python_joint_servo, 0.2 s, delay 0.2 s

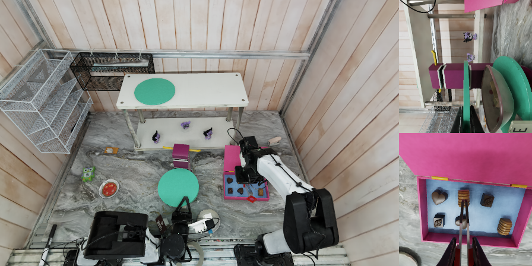R joints 9 83 55 -51 2 8, 270 -265 87, 16 0 -99, 2 -100 0, 20. L joints -88 120 34 86 -80 90, 175 -22 119, 99 -15 0, 0 -1 -100, 6. Camera -118 -57 882, 63 -2 -78, -2 -100 1
right.servo_j([0.161, 1.454, 0.952, -0.893, 0.036, 0.137])
right.gripper.move(0.020)
left.servo_j([-1.535, 2.090, 0.588, 1.506, -1.392, 1.568])
left.gripper.move(0.006)

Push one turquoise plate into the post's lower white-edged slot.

right.gripper.move(0.013)
left.servo_j([-1.542, 2.121, 0.591, 1.501, -1.417, 1.575])
left.gripper.move(0.000)
